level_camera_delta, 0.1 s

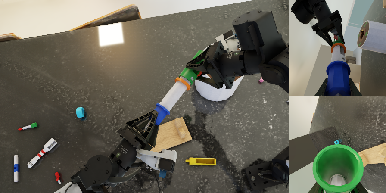R 81 576 309, -75 63 22, 53 77 -36, 40. L -23 593 190, 64 -8 77, 21 98 -7, 30. Camera 844, -8 92 38, 100 8 0

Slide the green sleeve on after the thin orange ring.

R498501497500502499460 L500500500500500500470
